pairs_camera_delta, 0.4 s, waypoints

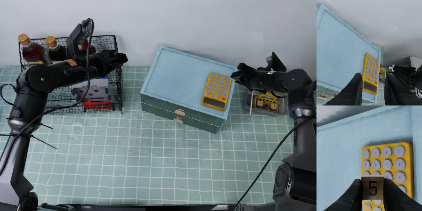R 268 -96 807, -44 -17 88, 72 52 46, 19. L -102 -121 635, 67 -31 68, 64 -24 -73, 18. Camera 937, 1 -43 -90

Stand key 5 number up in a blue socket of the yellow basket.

R: position x=+129 y=+34 z=+92 rotation rx=-12.2 ry=+19.3 rz=-15.8 grip=-12 | L: position x=-101 y=+97 z=+33 rotation rx=+6.9 ry=-27.5 rz=+9.2 grip=+1
